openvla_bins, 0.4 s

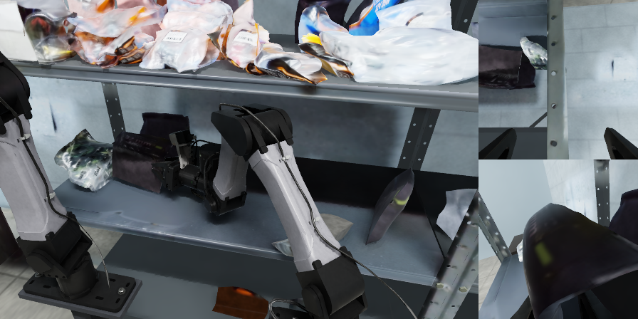R -217 13 864, -88 -27 39, 45 -26 85, 36. L -547 -32 649, 18 9 98, -97 -15 20, 92. Camera 531, 0 -86 -51

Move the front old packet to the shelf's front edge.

120 149 93 127 132 123 0 128 128 128 128 128 128 255
